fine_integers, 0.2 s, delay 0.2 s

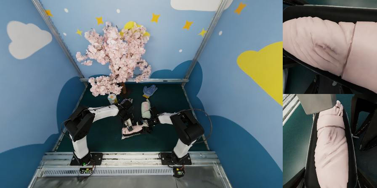R 208 -61 28, -18 77 -62, 97 22 0, 81. L 252 13 27, -13 -41 -90, -40 85 -33, 31. Camera -52 -54 803, 63 -2 -78, -1 -100 2
20765,-6137,2814,-14556,-18242,-7054,8074,25205,1336,2653,5491,-28193,5762,3081

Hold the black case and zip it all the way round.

20759,-6517,1838,-14800,-18437,-6774,4018,24984,1035,2779,5450,-28032,5783,2842
